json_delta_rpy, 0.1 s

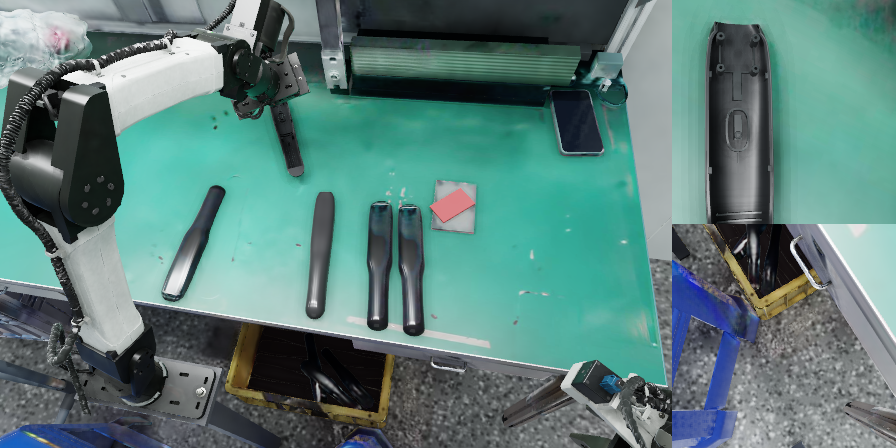R 35 -219 109, 29 49 -82, 87 -50 1, 36. L 497 273 125, 59 7 -81, 39 -90 21, 81. Camera -83 -2 717, 48 17 -86, 19 -98 -9

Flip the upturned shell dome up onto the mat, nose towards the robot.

{"left": {"position": {"x": -6.6, "y": 1.9, "z": -14.1}, "rotation": {"roll": -0.3, "pitch": 2.1, "yaw": -0.6}}}
